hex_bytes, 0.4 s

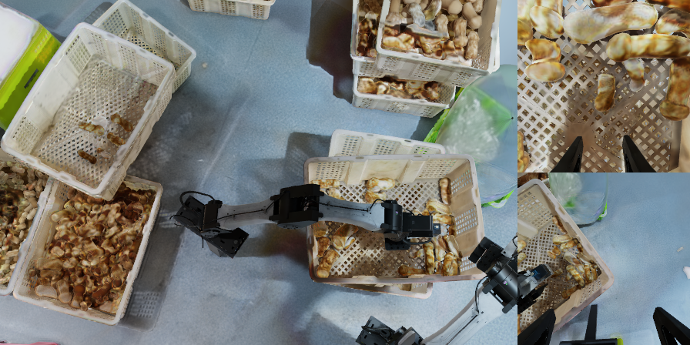R 575 1529 239, 27 89 37, 81 -1 -58, 94. L 399 1806 348, 29 96 3, 0 3 -100, 39. Camera 2209, 0 96 29, 100 0 0

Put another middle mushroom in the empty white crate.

8008008008008008000008707EA82A7E384F867959
